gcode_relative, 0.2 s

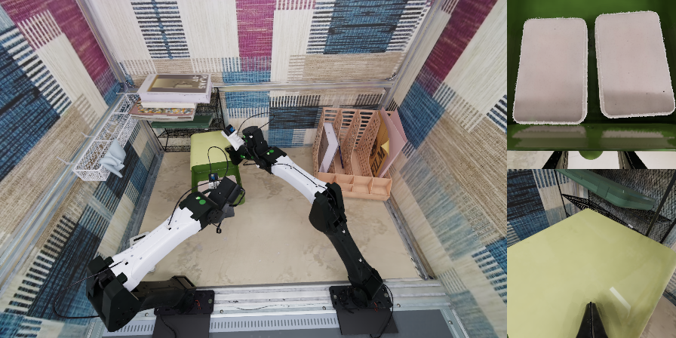R 514 158 239, 56 73 -40, 80 -60 1, 0. L 267 180 199, 58 10 -81, 15 -99 -2, 43. Camera -128 55 880, 64 0 -77, -3 -100 -2

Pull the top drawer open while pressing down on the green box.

T1 G91 G1 X0.2 Y-0.3 Z-0.1 A-0.1 B0.0 C0.3 S0.4
T2 G91 G1 X-0.2 Y-0.7 Z0.2 A-0.5 B0.2 C0.1 S44.9
